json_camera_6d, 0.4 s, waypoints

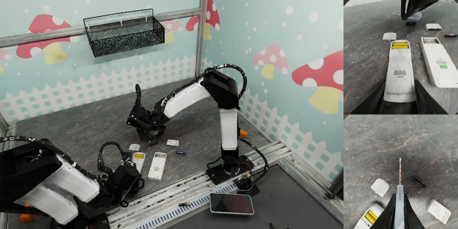R -111 99 996, -24 32 92, 89 -30 34, 14. L -159 247 886, 14 -7 99, 99 11 -13, 52. Camera 759, -1 -78 -63
{"right": {"position": [-0.111, 0.099, 0.996], "rotation": [-0.382, -0.900, 0.210, 0.893, -0.301, 0.335], "gripper": 0.014}, "left": {"position": [-0.159, 0.247, 0.886], "rotation": [0.095, -0.992, -0.084, 0.986, 0.106, -0.127], "gripper": 0.052}}

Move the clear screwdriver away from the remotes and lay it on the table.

{"right": {"position": [-0.112, 0.056, 0.909], "rotation": [-0.285, -0.622, 0.729, 0.937, -0.021, 0.348], "gripper": 0.000}, "left": {"position": [-0.160, 0.247, 0.886], "rotation": [0.093, -0.992, -0.089, 0.987, 0.103, -0.120], "gripper": 0.012}}
